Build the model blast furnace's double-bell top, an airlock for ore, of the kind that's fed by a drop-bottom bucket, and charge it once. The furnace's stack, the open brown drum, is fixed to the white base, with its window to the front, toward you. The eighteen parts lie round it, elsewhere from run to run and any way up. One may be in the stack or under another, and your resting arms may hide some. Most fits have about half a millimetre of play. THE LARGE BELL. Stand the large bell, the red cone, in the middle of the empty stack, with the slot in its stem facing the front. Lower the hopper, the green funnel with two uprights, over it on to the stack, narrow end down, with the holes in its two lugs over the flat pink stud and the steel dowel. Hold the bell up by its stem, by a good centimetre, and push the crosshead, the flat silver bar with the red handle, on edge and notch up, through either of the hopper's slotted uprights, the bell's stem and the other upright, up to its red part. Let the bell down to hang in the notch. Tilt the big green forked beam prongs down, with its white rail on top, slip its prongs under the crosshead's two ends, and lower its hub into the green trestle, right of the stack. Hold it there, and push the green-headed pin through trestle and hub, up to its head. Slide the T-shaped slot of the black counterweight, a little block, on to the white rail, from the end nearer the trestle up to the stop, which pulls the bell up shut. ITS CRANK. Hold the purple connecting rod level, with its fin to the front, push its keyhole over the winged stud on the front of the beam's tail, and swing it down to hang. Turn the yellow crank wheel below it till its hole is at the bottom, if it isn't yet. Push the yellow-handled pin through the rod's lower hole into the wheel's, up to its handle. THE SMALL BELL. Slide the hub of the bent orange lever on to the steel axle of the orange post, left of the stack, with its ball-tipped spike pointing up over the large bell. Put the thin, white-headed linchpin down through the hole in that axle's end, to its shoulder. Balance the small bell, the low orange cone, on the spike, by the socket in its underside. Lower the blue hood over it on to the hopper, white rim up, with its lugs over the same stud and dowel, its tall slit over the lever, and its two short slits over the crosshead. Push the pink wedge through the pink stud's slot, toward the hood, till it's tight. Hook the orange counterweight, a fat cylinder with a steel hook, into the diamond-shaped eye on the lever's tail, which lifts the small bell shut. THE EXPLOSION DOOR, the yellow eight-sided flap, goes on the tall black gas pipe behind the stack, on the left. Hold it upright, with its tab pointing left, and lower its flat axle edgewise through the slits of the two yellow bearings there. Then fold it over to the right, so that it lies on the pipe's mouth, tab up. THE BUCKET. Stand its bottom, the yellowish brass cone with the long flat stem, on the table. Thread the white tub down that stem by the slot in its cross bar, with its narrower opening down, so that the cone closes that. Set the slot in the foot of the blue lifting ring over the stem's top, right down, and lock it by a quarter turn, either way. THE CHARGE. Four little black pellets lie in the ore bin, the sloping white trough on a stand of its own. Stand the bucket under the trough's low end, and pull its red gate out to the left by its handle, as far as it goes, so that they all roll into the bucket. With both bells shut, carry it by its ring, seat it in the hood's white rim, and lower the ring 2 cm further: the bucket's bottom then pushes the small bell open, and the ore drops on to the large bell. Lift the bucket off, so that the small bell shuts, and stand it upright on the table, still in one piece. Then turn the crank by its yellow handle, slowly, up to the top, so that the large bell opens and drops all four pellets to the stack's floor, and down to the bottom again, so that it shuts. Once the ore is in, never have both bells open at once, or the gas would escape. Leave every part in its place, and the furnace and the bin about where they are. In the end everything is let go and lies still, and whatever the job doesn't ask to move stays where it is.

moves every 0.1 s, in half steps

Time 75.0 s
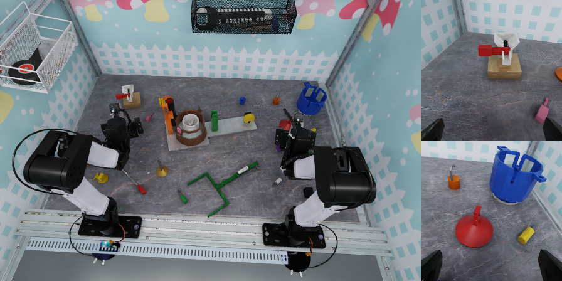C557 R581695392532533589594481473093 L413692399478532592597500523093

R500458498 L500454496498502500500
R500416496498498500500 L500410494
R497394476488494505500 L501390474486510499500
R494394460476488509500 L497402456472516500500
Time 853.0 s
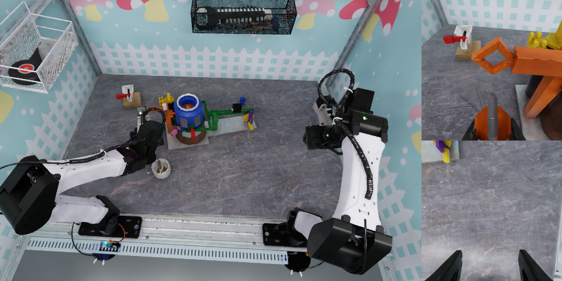C557 R576659354496586550600500508055 L442681382483541589598503518028

L504482506506500498490
L504482506506500498490
L504484506506500498490
L504484506
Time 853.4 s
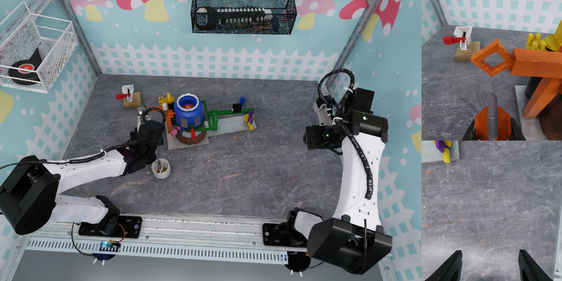C557 R576659354496586550600500508055 L443681382483541590598503518028

L504484506
L502486504
L502486504
L502486504
L502486504
L502486504
L502486504
L502488504
L502488504
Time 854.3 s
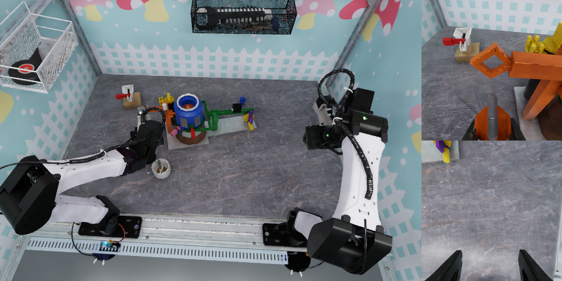C557 R576659354496586550600500508055 L443680383483540590598502517028

L502490504
L502490502
L500490502
L500490502
L500492502
L502490502
L500492502
L500490502
L500490502
L500492502
L500490502
L500490508
L499490514
L499490520
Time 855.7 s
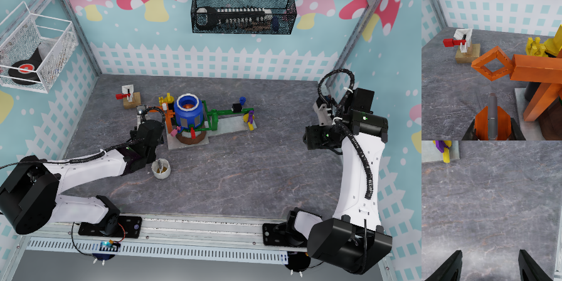C557 R576659354496586550600500508055 L442680383482540590598503518028

L501490520
L507488516
L507486510
L508488508
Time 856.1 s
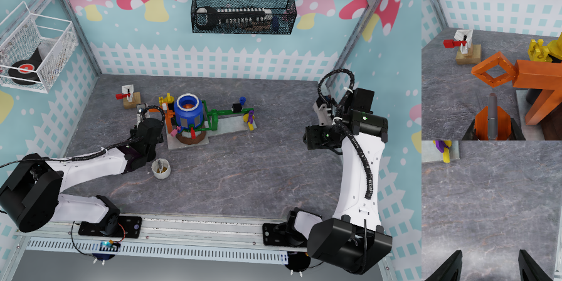C557 R576659354496586550600500508055 L442680385482540590598503518028

L506488506
L506488506
L506490506
L506490506
L506490506
L506490506
L504490506
L504490506
L504494504
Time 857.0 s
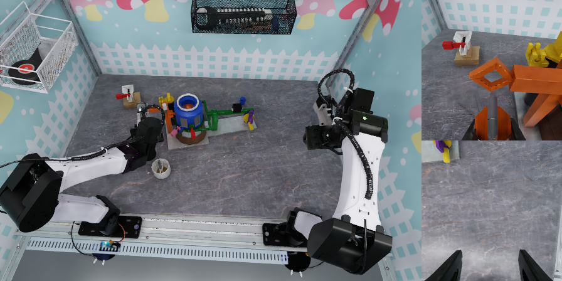C557 R576659354496586550600500508055 L442679385483539590598502518028

L502496504
L502496502
L502496502
L500496502
L502496502
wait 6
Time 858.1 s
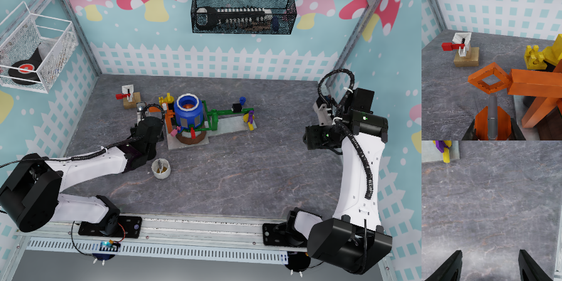C557 R576659354496586550600500508055 L443679385483539590598501518028

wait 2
L498502506
L497502512498498500490
L495502518
L495500520
L497500514
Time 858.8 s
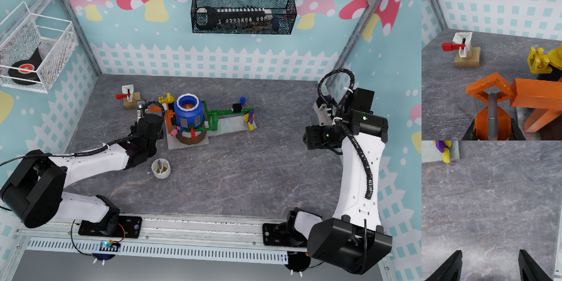C557 R576659354496586550600500508055 L442679388482540590598502519028

L497500514498500500490
L499498516
L499498514
L498502506
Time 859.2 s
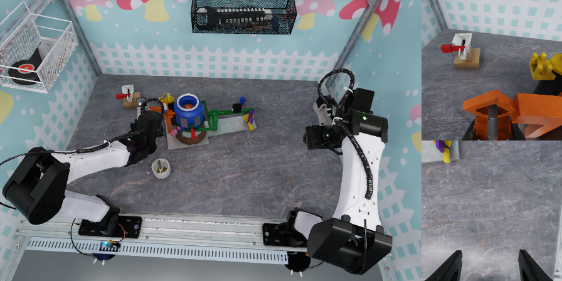C557 R576659354496586550600500508055 L442679390482541589598502519028

hold
hold
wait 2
L500508502502502498490
L502516504504504498490
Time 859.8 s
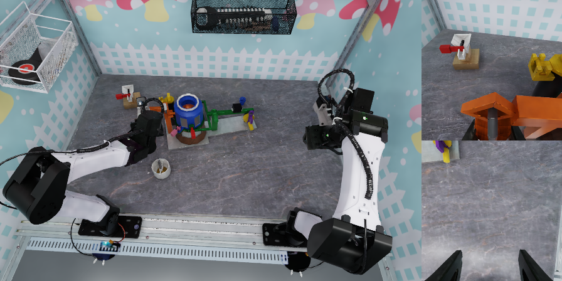C557 R576659354496586550600500508055 L442679391482540590598501519028

L502524502
L500534496
L498528494
L498526494
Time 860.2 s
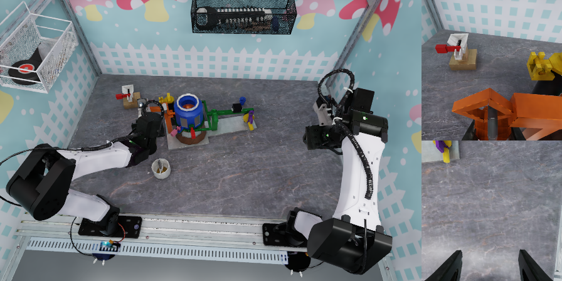C557 R576659354496586550600500508055 L442681392484539591598500518028

L498528492
L495532490
L495538490
L495540490494502504490
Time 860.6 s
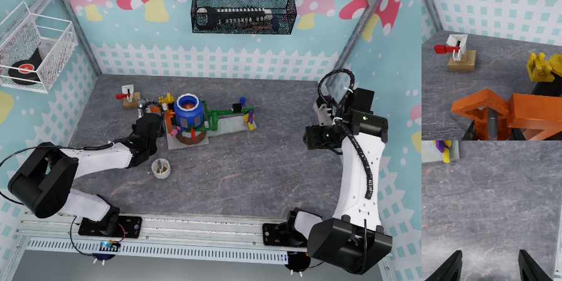C557 R576659354496586550600500508055 L442682392484537591598498518028

L495540488494502504490
L495536488494502504490
L495530488494502504490
L495526488494502504490
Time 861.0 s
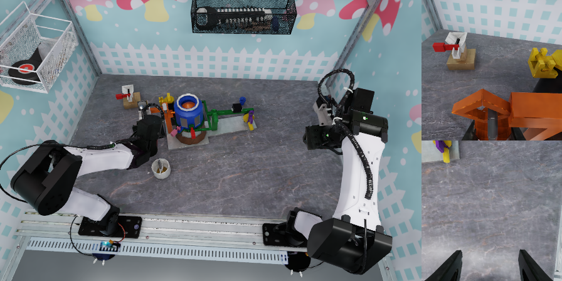C557 R576659354496586550600500508055 L442683392484537592598498518028

L495526488492502504490
L495526488492502504490
L495526488492502504490
L495526488492502504490
L495526488492502504490
L495526488492502504490
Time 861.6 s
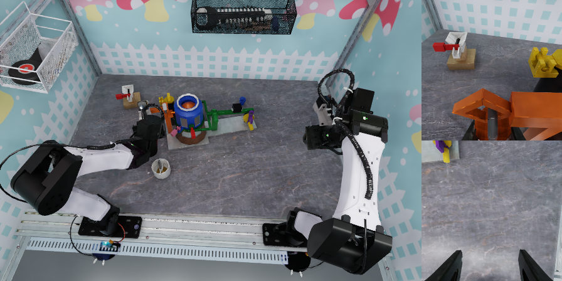C557 R576659354496586550600500508055 L442684392484537591598498518028

L495524488492502504490
L497520490494502502490
L500512494
L500510496
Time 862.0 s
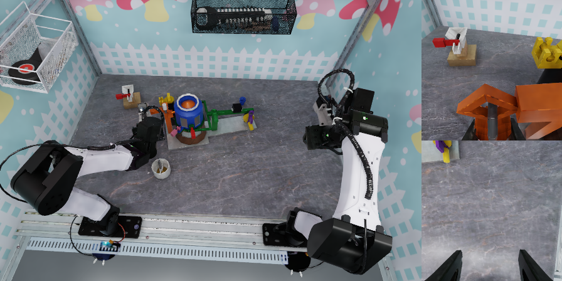C557 R576659354496586550600500508055 L442685391484538591598500517028

L500508496
L500508496
L500508496
L500506496
L500506496
L500506498
L500506498
L500506498
L500504498
L500504498
L500504498
L500504498
L500504498
L500504498
L500504498
L500504498498500502528
L500504498498500502528
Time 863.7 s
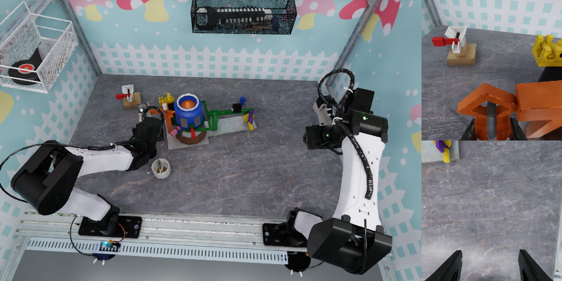C557 R576659354496586550600500508055 L442686391484539591599500517042

L500504498498500502525
L500504498
hold
hold
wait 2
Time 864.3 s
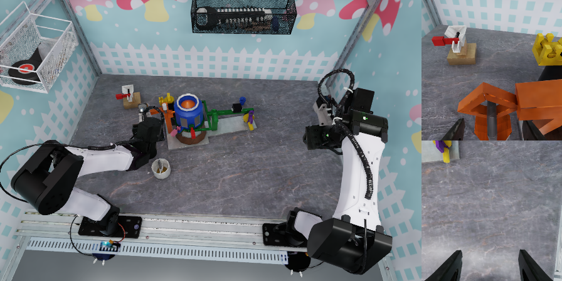C557 R576659354496586550600500508055 L442686391484539591599500517055

hold
hold
hold
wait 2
R500496530 L501490486
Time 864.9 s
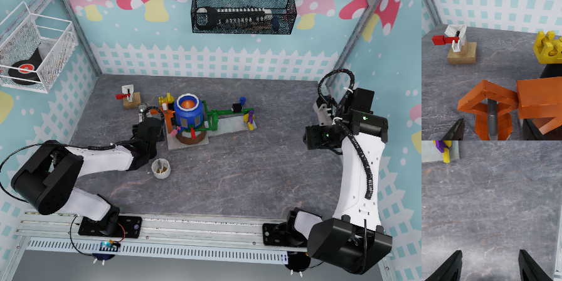C557 R576659355496586550600500508055 L442687391484540590599501517055

R499492560500502498500 L505480474
R501486586500504498500 L506470462
R500486570502506498500 L502470470
R500484570504508498500 L496472468502496498500
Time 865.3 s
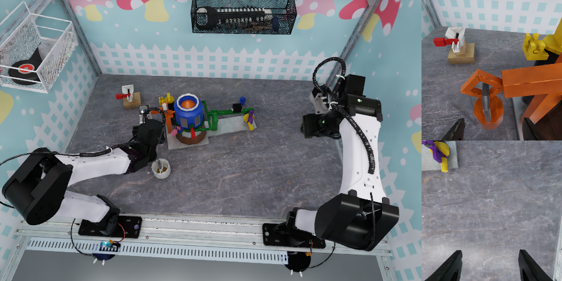C557 R576659365496588547600500508055 L443683386485540591599502515055

R498488574504510498500 L496474466500494498500
R493490593504508500500 L500464458
R496494570504508500500 L498468470504494496500
R492496569504508500500 L483462479496498496500
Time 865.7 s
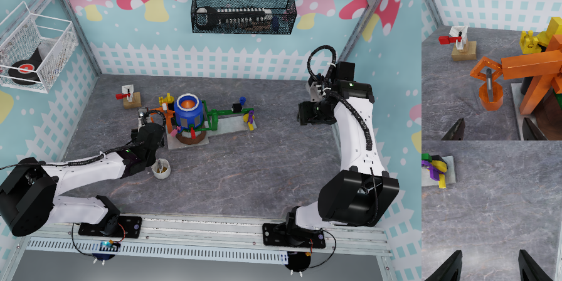C557 R576659376498589546600500505055 L444681381485541590599503515055

R486496573506508498500 L471456484490500497500
R479498591506508498500 L469442482486506495500
R486502571504506500500 L479454487488506495500
R484504569504508500495 L479472481482512497500
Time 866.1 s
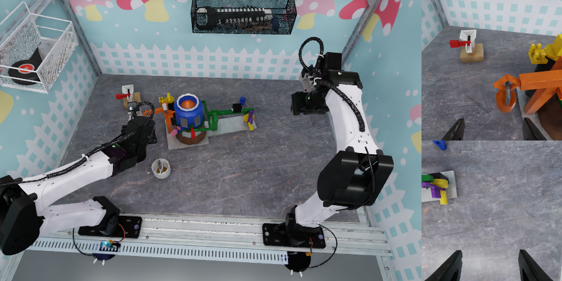C557 R573661387498589546600500504054 L439674379486545588599501515055

R480506571504508500495 L473486476474516501500
R469508588506508500500 L464478472470518500500
R476510567504506500500 L481472479480516497500
R476514565504508500500 L485476475478520497500
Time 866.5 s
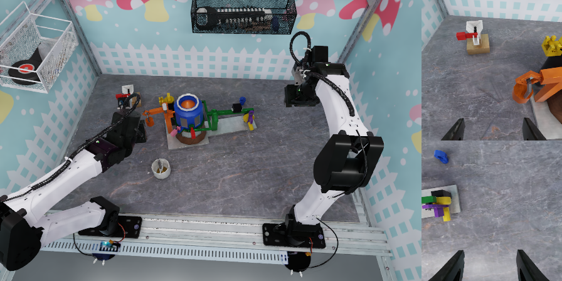C557 R569664397499589546600500502051 L433671376490555583599503510055

R474514568506508498500 L480484471474522497500
R463516582508508498500 L468476468472522498500
R470516564506506500500 L483472477482518497500
R469520562504508500500 L491474474482522495500
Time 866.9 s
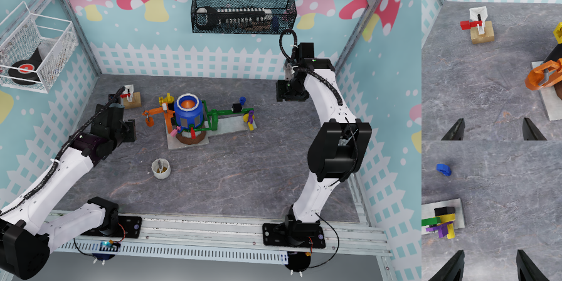C557 R564667407500589546600499501051 L426669373494565575600504505055

R468520564506508500500 L488478471478524495500
R456526577506508500500 L476470469478522495500
R461524556504506500500 L489472477486520497500
R461528554504508500500 L497478476484522497500
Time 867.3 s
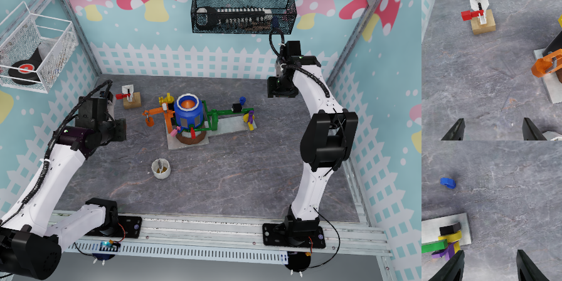C557 R559672415501589546600499499051 L421666370498573568600504499055

R461528554506508498500 L493482476482522497500
R450534569508508498500 L483474477482520495500
R459528552506506500500 L491474482488516495500
R459534548506508500500 L499478480490518495500
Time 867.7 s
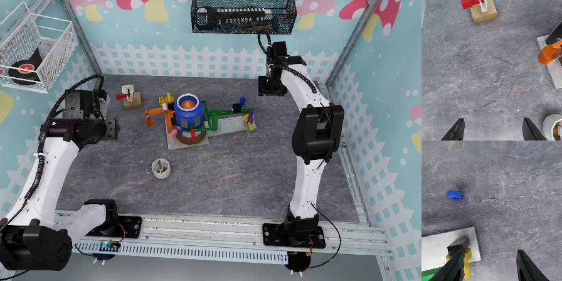C557 R552678423502588547600499498051 L417665367501579561600503494055

R457534549506508500500 L499480480488518495500
R447540561508508500500 L491476480488516495500
R455534549506506500500 L497476486492514496500
R452542541504506500500 L501478486494516496500
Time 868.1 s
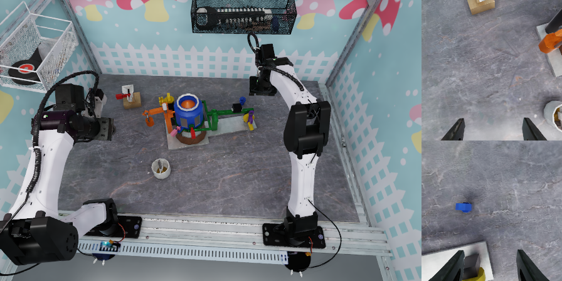C557 R545684429503588548600499496051 L414663365505584554599502489055

R456538539506508500500 L499478484494514496500
R452536543508508500500 L493476486494512496500
R460530532506506500500 L499478490498510496500
R465528524506506498500 L504480492498510496500
